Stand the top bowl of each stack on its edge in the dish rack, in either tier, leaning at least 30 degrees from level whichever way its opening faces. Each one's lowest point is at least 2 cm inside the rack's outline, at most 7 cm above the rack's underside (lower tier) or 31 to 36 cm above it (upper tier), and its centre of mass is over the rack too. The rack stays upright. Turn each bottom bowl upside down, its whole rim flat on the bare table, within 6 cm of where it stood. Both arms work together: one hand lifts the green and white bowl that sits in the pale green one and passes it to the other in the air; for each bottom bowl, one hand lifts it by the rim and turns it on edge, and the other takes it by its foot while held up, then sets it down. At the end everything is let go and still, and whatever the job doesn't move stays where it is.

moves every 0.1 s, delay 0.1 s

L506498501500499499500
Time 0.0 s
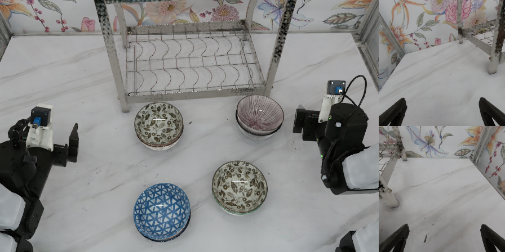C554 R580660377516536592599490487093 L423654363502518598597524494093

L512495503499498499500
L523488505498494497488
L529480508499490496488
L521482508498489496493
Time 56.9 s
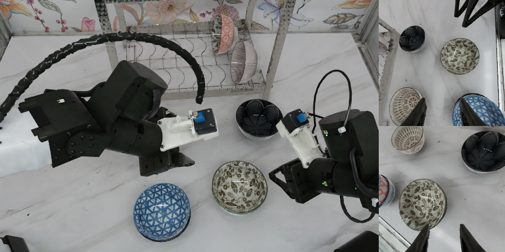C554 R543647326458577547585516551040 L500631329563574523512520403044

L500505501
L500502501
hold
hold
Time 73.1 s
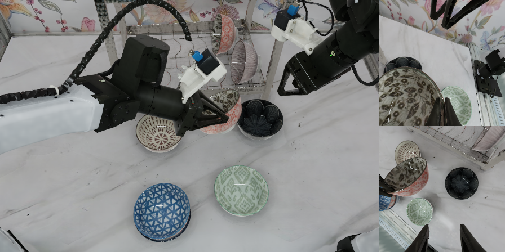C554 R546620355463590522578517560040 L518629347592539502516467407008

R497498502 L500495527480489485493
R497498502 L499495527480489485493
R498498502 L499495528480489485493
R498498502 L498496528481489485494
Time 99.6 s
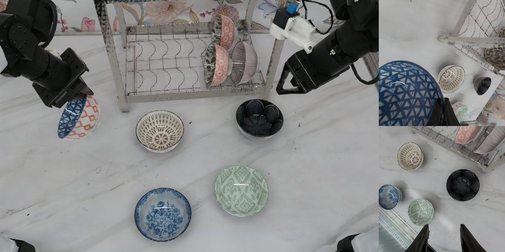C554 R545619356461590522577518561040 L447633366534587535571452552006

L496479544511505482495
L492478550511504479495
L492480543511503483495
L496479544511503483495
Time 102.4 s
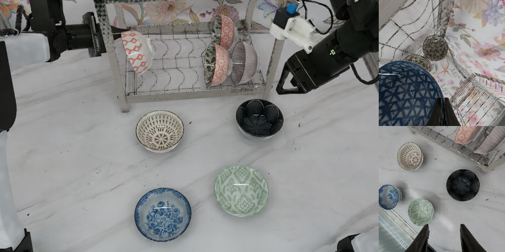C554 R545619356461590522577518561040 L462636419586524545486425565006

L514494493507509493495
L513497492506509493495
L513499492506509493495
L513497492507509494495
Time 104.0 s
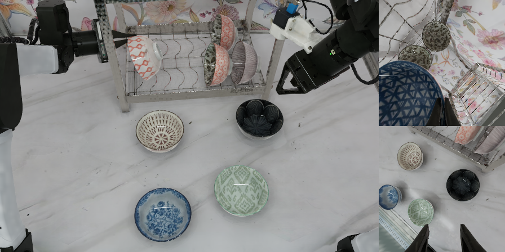C554 R545619356461590522577518561040 L467637416592514537486424563006

L499498503
L499498503
L499499502
L499500502
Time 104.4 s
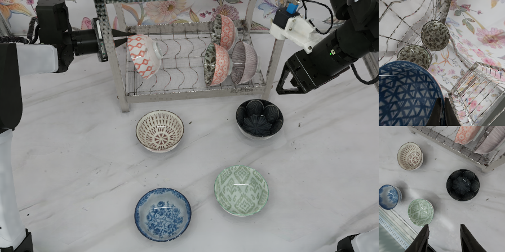C554 R545619356461590522577518561040 L467636416592513537486423562006

hold
L499501501
L499502501
L499502501
L499502501
L499502501
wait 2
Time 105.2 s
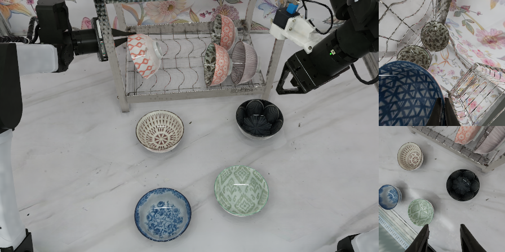C554 R545619356461590522577518561040 L467636417592514538485423563006

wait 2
L498507498502501500495
L497514497
L497515497503501500495
L498519495
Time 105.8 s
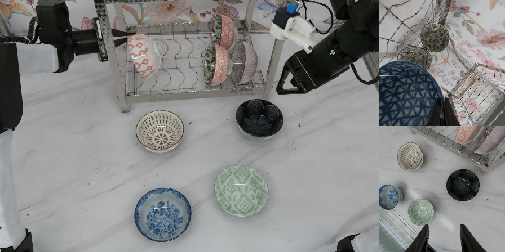C554 R545619356461590522577518561040 L467637417591514538486423562006

L498521494500502499495
L497520494
L497518494
L496516494
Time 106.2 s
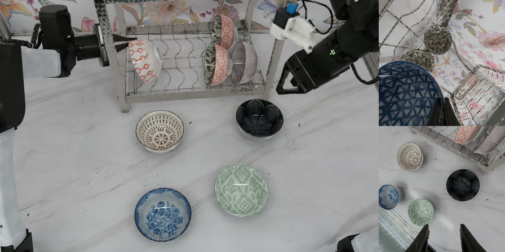C554 R545619356461590522577518561040 L467641417591514538486422562006

L495515494
L495515493499501499495
L495516493
L495513493
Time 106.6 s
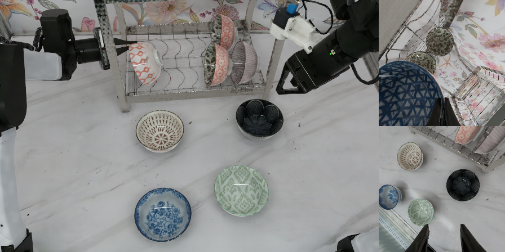C554 R545619356461590522577518561040 L467644417591514538486423562006

L496510494
L496508494
L496508494
L496508494
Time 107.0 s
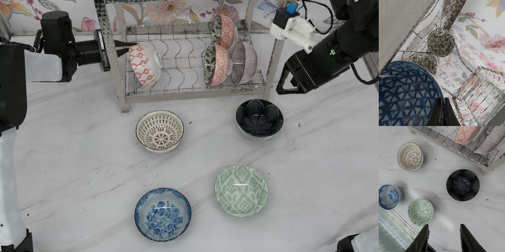C554 R545619356461590522577518561040 L467645417591514539486423562006

L496508494
L497507495
L499504496
L501501497
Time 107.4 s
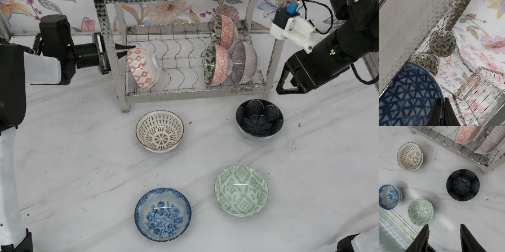C554 R545619356461590522577518561040 L465647416591513538485423562006

L501499498
hold
hold
L502499500498500504495
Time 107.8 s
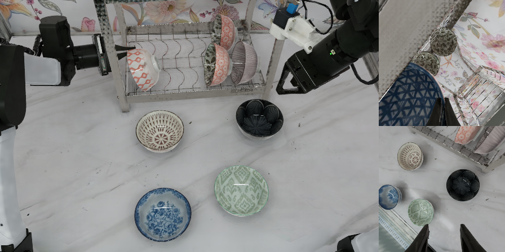C554 R545619356461590522577518561040 L466647415592513537486423562006

L504499500498500508495
L506499501497501514495
L508498500496500520495
L508498499496499524495
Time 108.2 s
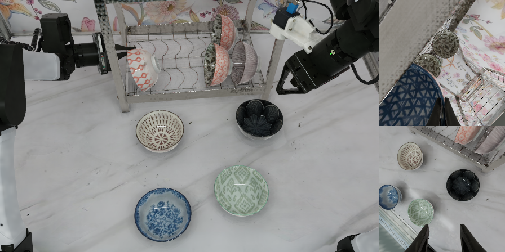C554 R545619356461590522577518561040 L465648416591519536491423563006

L511497496497499526495
L511495493497500523495
L508495492498500521495
L505495491498500516495
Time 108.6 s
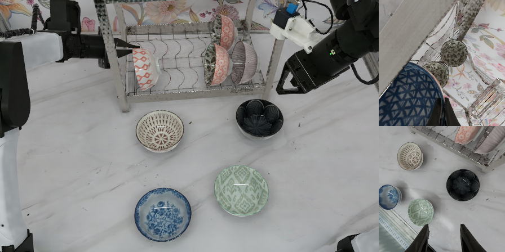C554 R545619356461590522577518561040 L468648418586537536506424565006

L503495491498500511495
L502495491498500508495
L502495491498500506495
L502495491497500506495
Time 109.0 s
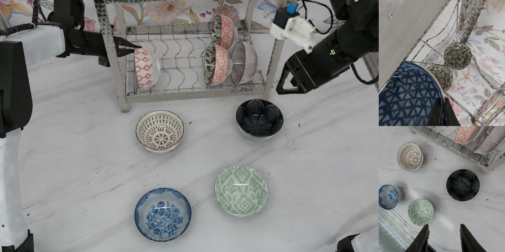C554 R545619356461590522577518561040 L468649418583543536511424564006

L502495491497500505495
L502495491497500504495
L502495492497500502495
L502496493496500500495
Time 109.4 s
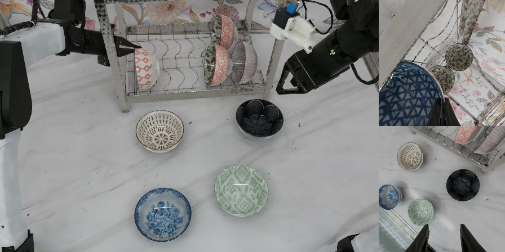C554 R545619356461590522577518561041 L468648417581547537515425564006

L502497494497500499495
L501497495497501498495
L501497496497501498495
L501497496497501498495
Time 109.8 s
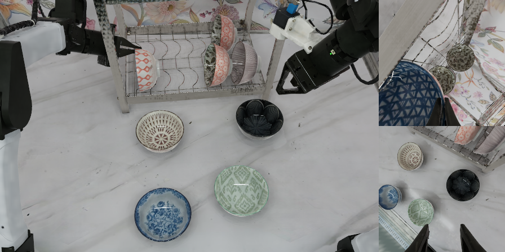C554 R545619356461590522577518561041 L468648416580548536516425565006

L501497497
L501497498
L501496499
L501497500
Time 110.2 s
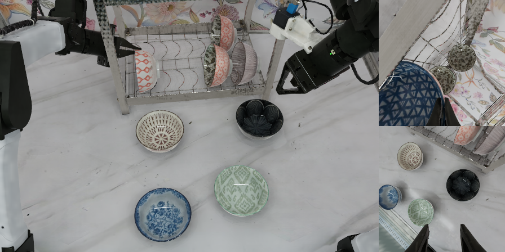C554 R545619356461590522577518561041 L468648416580549535516427566006

L501496500500501498539
L501496500501500498539
L500497503503500499526
L498500508505499501500
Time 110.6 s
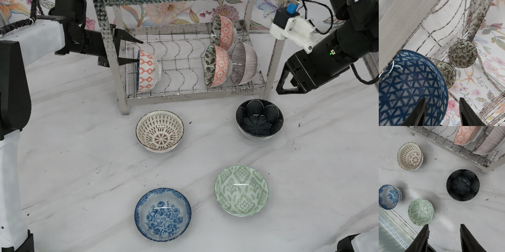C554 R545619356461590522577518561041 L469647413582548532514429569043

L497505508505498502500
L497506508504498503500
L497507507503498503500
L497509504501498503500
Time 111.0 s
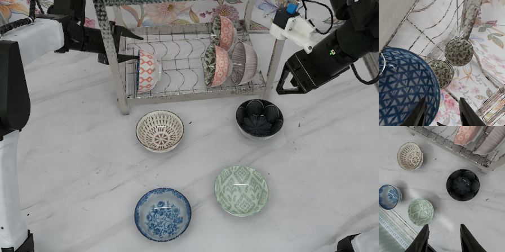C554 R545619356461590522577518561041 L470645414582546533514427566043

L497509503
L498510502
L498509500
L499509499
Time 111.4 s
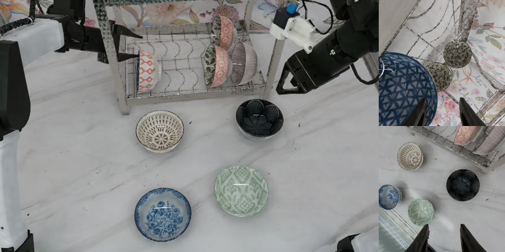C554 R545619356461590522577518561041 L469645416581547536514426565043

L499507499
L500505499
L500504499
L500504499
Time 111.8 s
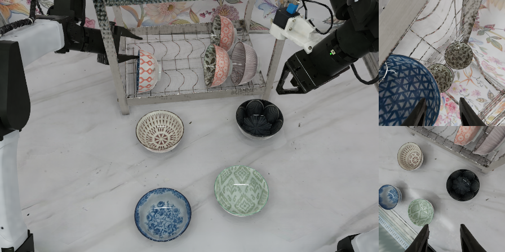C554 R545619356461590522577518561041 L469646416581547536515426565043

L501504499
L501504499
L500504499
L500504499
L500504499
L500504499
L500503500
L500502500
hold
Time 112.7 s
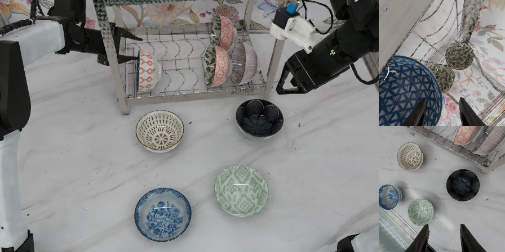C554 R545619356461590522577518561041 L469647415580548535515426566043

hold
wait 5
R492503500501500499500 L496498499
R485506499503499499500 L491497497
R473511499505499498500 L483495493502499500500
